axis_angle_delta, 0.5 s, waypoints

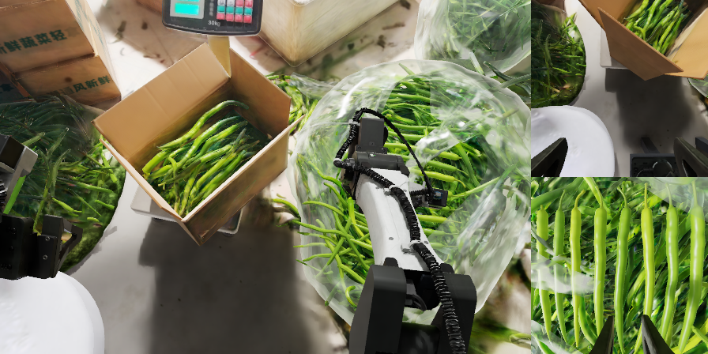R 460 -208 254, 26 -54 -80, -94 2 -33, 25. L 217 308 491, 45 -3 -89, 1 -100 4, 94. Camera 140 -4 932, 42 8 -90, 19 -98 0

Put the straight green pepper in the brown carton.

right position: -0.5 -2.7 -1.1; rotation: -0.44 0.86 -0.27 5.5; gripper: 2.5
